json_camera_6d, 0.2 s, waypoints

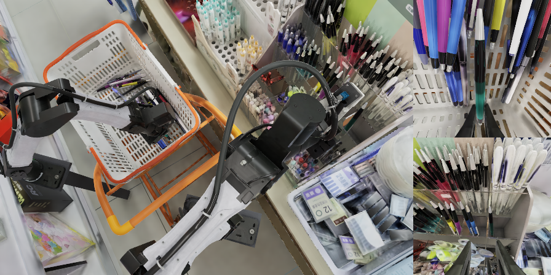R 250 -44 593, 78 -34 52, 55 78 -30, 29. L -157 -16 1107, 24 15 96, 73 -68 -8, 10. Camera 900, -11 -29 -95
{"right": {"position": [0.250, -0.044, 0.593], "rotation": [0.307, -0.516, -0.800, 0.545, 0.784, -0.297], "gripper": 0.029}, "left": {"position": [-0.157, -0.016, 1.107], "rotation": [-0.641, -0.719, 0.268, 0.729, -0.680, -0.078], "gripper": 0.010}}

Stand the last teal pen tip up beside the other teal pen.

{"right": {"position": [0.250, -0.044, 0.593], "rotation": [0.307, -0.516, -0.800, 0.544, 0.784, -0.297], "gripper": 0.030}, "left": {"position": [-0.143, -0.033, 1.083], "rotation": [-0.645, -0.708, 0.286, 0.705, -0.696, -0.134], "gripper": 0.003}}
